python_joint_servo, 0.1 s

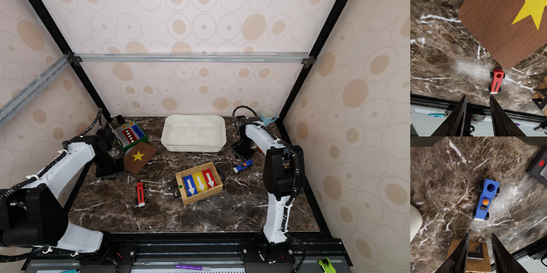R joints 11 118 97 -73 1 59, 372 -242 86, -6 -3 -100, -75 -65 6, 38. L joints 3 90 69 -69 0 -14, 269 316 120, 0 0 -100, 28 -96 1, 38. Camera -58 -53 795, 64 -2 -77, -1 -100 1
right.servo_j([0.197, 2.055, 1.688, -1.268, 0.020, 1.031])
right.gripper.move(0.038)
left.servo_j([0.052, 1.567, 1.205, -1.208, -0.003, -0.240])
left.gripper.move(0.038)

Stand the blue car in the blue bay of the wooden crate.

right.servo_j([0.142, 2.005, 1.611, -1.174, 0.006, 1.154])
